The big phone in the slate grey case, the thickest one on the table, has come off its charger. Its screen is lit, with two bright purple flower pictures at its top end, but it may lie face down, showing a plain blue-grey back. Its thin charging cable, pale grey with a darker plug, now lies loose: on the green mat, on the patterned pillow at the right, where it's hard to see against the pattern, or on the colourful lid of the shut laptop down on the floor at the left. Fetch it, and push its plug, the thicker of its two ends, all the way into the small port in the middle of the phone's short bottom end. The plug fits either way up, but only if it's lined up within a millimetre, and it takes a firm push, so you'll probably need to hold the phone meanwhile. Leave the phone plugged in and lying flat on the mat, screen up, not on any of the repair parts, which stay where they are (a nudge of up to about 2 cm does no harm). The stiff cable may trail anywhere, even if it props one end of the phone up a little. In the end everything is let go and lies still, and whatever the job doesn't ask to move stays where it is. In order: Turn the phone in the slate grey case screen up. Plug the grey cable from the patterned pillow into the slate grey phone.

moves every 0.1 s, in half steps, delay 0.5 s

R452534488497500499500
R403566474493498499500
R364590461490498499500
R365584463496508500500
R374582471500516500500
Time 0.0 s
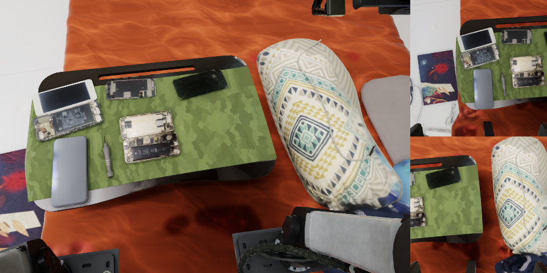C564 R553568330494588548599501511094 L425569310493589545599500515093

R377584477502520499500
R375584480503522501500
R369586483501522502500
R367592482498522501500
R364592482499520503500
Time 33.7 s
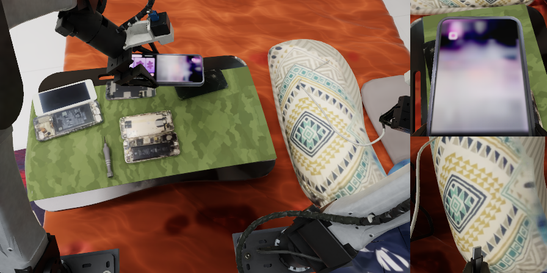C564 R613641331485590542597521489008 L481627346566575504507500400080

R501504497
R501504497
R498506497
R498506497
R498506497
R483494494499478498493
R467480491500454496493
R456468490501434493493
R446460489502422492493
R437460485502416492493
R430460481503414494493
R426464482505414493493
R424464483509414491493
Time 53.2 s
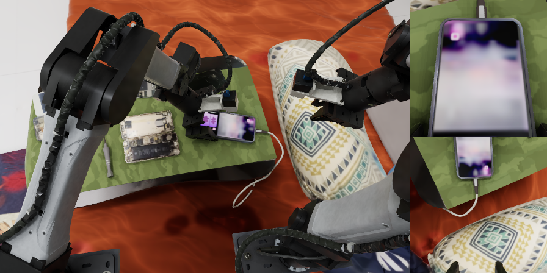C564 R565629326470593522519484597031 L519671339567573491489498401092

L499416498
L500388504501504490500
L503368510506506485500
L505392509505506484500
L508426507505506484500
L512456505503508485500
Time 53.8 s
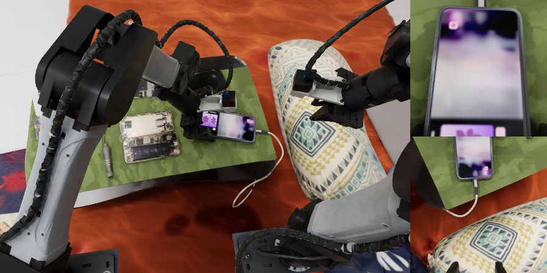C564 R565628326470593522519484597031 L516670338563577491491496400092

L515466503503508485500
L517464506506508483500
L520464512508508482500
L518464513506506483500
L518466513507506484500
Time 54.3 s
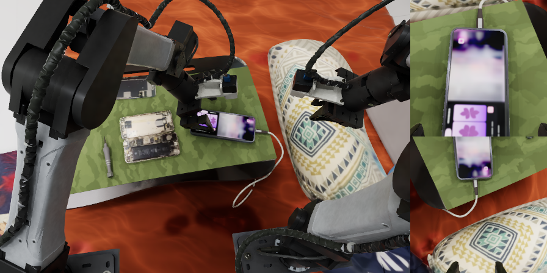C564 R565628326470593522519484597031 L514658338561578491493494400092

L516468512507504487500
L512476509504502491500
L508484507502500495500
L504496503
hold
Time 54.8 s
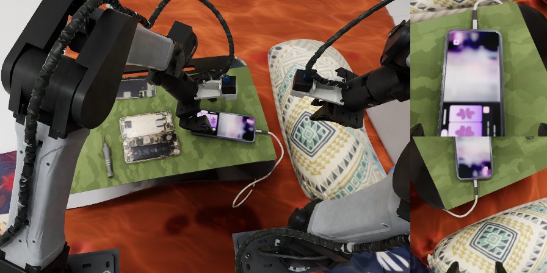C564 R565628326470593522519484597031 L515656337563577490490495401092

L497504499
L496504497
L497504499
L497504499
L499504498
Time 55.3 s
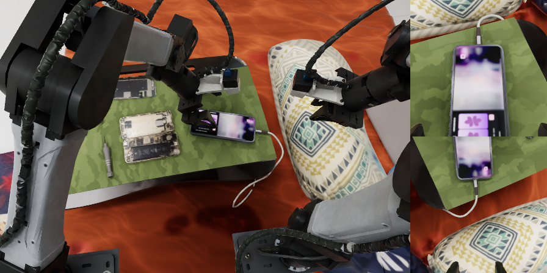C564 R565628326470593522519484597031 L517653339567574490489497401092

L499504498
L499504498
L497504499
L499504498
L499504498
L499504498
L499504498
L499504498
L499504498
L499504498
L499504498
L499504498
hold
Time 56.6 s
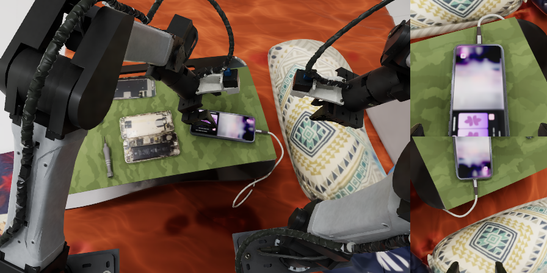C564 R565628326470593522519484597031 L516653339567574491489497401092

done
